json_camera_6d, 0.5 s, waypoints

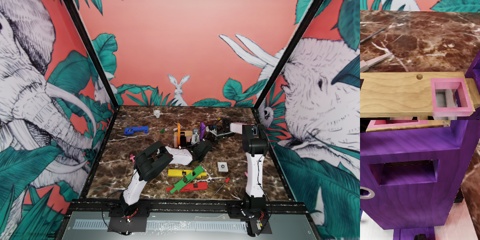R 166 128 1003, -92 26 29, 0 -74 67, 0. L 86 118 934, -4 -44 90, 100 -3 3, 8. Camera 874, 1 -64 -77
{"right": {"position": [0.166, 0.128, 1.003], "rotation": [-0.391, -0.618, -0.682, -0.002, -0.741, 0.672], "gripper": 0.000}, "left": {"position": [0.086, 0.118, 0.934], "rotation": [-0.012, -0.896, -0.444, 0.999, -0.030, 0.033], "gripper": 0.008}}

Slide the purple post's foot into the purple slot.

{"right": {"position": [0.162, 0.131, 1.004], "rotation": [-0.393, -0.610, -0.688, -0.014, -0.745, 0.667], "gripper": 0.000}, "left": {"position": [0.087, 0.118, 0.935], "rotation": [-0.012, -0.896, -0.444, 0.999, -0.030, 0.033], "gripper": 0.023}}
